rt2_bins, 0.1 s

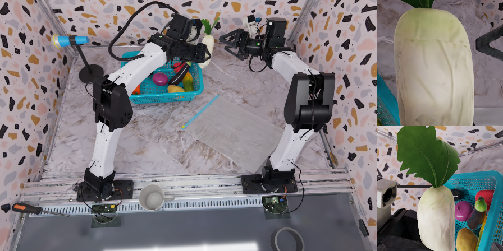R 482 -164 244, 44 87 -22, 34 -39 -86, 81. L 463 -85 203, 41 -65 -64, -52 -74 42, 38. Camera -187 8 842, 47 -2 -88, -4 -100 0

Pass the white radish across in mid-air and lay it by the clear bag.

0 133 138 127 128 129 128 26 128 128 128 128 128 128 176
